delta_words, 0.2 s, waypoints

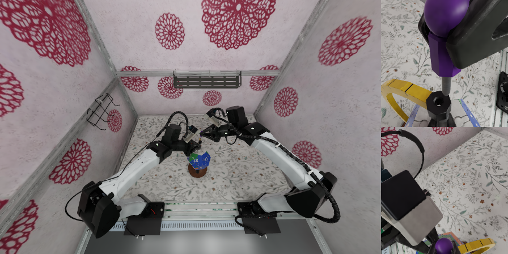R 62 482 357, -86 47 20, 40 38 84, 13. L 43 556 325, 84 48 24, 44 -34 -83, 9. Camera 799, 0 77 64, 100 0 0

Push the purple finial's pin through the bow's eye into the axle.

R left 1 down 10 near 1 tipaway 0 close 13 L left 1 down 1 away 2 tipaway 0 close 9
